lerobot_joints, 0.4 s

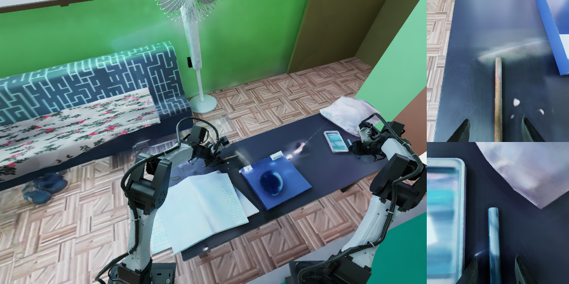R joints -35 144 118 -34 -16 -31, 518 -619 16, 57 -6 -82, -2 -100 6, 36. L joints -20 131 93 -19 33 41, 475 33 28, 24 -67 -70, -95 -32 -1, 50. Camera -40 50 802, 62 2 -79, -1 -100 -3
{"right_j1.pos": -35.3, "right_j2.pos": 143.8, "right_j3.pos": 118.1, "right_j4.pos": -33.6, "right_j5.pos": -15.7, "right_j6.pos": -30.7, "right_grip.pos": 39, "left_j1.pos": -20.4, "left_j2.pos": 131.0, "left_j3.pos": 92.9, "left_j4.pos": -19.1, "left_j5.pos": 33.4, "left_j6.pos": 40.8, "left_grip.pos": 55}

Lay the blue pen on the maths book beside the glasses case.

{"right_j1.pos": -35.6, "right_j2.pos": 144.0, "right_j3.pos": 117.2, "right_j4.pos": -33.3, "right_j5.pos": -16.0, "right_j6.pos": -31.1, "right_grip.pos": 38, "left_j1.pos": -20.5, "left_j2.pos": 133.2, "left_j3.pos": 92.8, "left_j4.pos": -18.9, "left_j5.pos": 33.3, "left_j6.pos": 40.9, "left_grip.pos": 54}
